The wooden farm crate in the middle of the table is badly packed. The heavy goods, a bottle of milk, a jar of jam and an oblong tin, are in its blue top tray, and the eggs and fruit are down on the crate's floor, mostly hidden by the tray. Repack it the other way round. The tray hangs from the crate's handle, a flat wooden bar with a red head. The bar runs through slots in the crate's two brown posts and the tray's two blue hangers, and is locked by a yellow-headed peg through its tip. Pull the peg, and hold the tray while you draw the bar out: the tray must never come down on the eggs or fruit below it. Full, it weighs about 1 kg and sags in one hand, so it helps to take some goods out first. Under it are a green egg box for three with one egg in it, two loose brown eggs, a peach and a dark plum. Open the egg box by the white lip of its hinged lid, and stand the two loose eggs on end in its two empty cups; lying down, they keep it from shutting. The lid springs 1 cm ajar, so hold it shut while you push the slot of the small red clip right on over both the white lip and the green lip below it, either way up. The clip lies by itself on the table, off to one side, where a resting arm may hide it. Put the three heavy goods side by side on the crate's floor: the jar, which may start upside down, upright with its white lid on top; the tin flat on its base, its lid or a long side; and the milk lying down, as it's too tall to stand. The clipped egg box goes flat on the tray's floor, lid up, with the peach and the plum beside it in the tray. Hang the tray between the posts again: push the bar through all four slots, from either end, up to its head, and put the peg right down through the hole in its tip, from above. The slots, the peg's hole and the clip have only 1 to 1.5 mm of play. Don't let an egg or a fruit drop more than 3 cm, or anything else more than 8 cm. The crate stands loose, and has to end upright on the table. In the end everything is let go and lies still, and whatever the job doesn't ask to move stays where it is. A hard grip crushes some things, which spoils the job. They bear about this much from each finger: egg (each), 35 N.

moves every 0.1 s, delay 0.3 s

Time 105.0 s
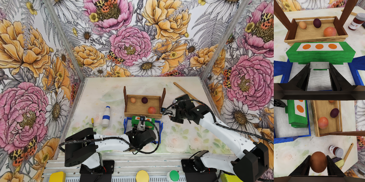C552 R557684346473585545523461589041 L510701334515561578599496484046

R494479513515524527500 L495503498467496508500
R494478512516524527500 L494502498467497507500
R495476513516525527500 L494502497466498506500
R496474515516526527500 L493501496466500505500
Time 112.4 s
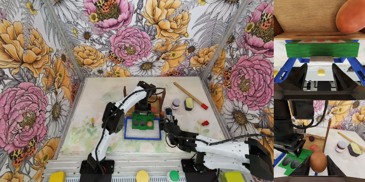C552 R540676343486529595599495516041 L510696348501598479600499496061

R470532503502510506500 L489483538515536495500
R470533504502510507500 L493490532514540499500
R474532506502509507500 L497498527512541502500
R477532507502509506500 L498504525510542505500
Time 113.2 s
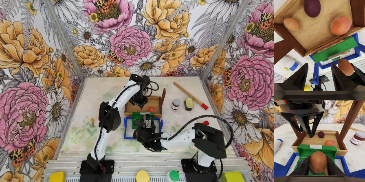C552 R514694344496529596600502503041 L502689363500600497582498443058

R506509502501504499500 L504504526510542507500
R508508501501504498500 L506506529510542507500
R508507501501504497500 L509508533511542506500
R508507501501503497500 L513509536511542506500
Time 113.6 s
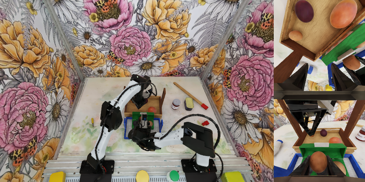C552 R510698346498529596600506500041 L500691367492600501558506419058

R509508501501503496500 L517509540512542505500
R510508500501503495500 L522510545513542503500
R509508500500502496500 L525509549514542502500
R508507500500502496500 L527507550515542502500
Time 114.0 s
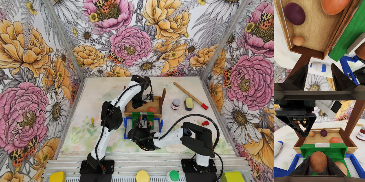C552 R509698346498528596600508499041 L496692369483598505523509403058

R506505500500501497500 L527506552515542502500
R505505499 L526506552514542502500
R504504499 L525508550512541502500
R503504499 L523509548511539503500
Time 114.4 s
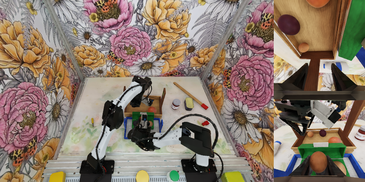C552 R510698346501527596600507497041 L495695375477597513478508403058

R502502500 L519511544509535502500
L515512540508530502500
L510513538509522499500
L507514536510515498500
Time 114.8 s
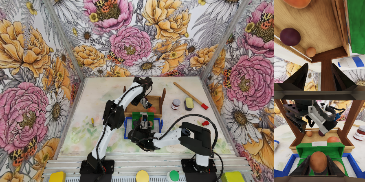C552 R511699346502527596600505497041 L497698381476595520443503418058

L507512535511509495500
L510505536513506493500
L514499535515504491500
L516496532515503491500
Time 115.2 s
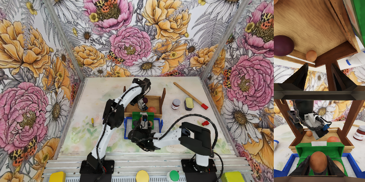C552 R512700346502527596600505497041 L493704383474595519427494432058

L518493530515502491500
L519488530515501490500
L519487530515501490500
L519487530515501491500
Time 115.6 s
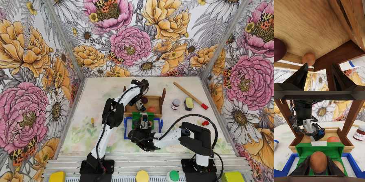C552 R512700346502527596600505497041 L491708384474595519425492434058

L519487530515501491500
L519487530515501490500
L518487528515501491500
L517487526513501492500
L514488521511500493500
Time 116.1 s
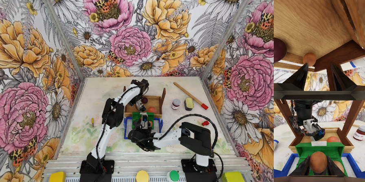C552 R512700346502527596600504497041 L491708385475595520425494434058

L512489517509500494500
L509491514508500495500
L507493510506500496500
L505496506504500498500
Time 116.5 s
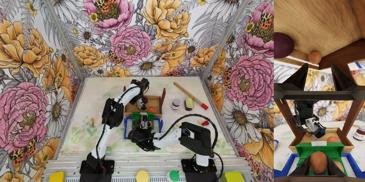C552 R512700346502527596600504497041 L494707389478594526424500435058

L502500502
L500504499
L499504498
L499504498
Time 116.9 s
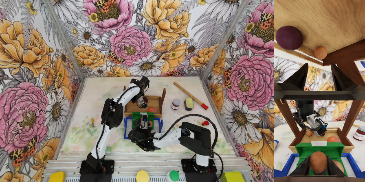C552 R512700346502527596600504497041 L496704392482593532425508435058

L499504498
L499504498
L499504498
L499504498
L499504499
L499504499
R500506498 L499511499495501500500
R499511495500501500500 L500518500492503500500
R499515495 L500524501492503500500
R500518496 L499529502492503499500
R500515497 L498528501494502499500
R500512498 L499526502495501499500
R500510498 L500525502496501499500
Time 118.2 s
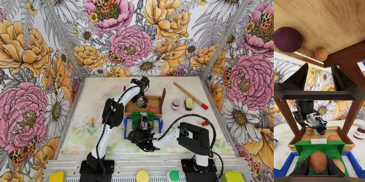C552 R512703346502528596600504497041 L496707393482594530423505436058

R500510498 L501526502496501499500
R500508498 L500524501496501499500
R500507499 L500523500497500499500
R500505499 L500521500497500499500
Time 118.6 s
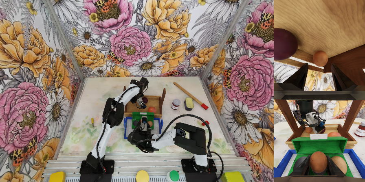C552 R511706345502528596600504497041 L495710393482594528423504437058

R501504499 L500519499497500499500
R501503499 L500515500497500499500
R501503498 L500514499496500499500
R501502498 L500514499496500499500
